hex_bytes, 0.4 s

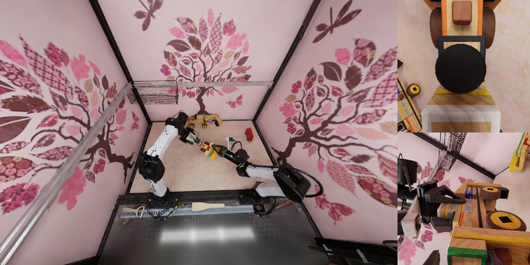R 109 652 419, -83 -7 55, 21 88 43, 42. L -39 650 479, 48 86 18, -51 44 -74, 31. Camera 871, 0 77 64, 100 0 0

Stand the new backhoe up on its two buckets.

8017F761980E81B7F08BF8287FE82C7CD8116C6FFF
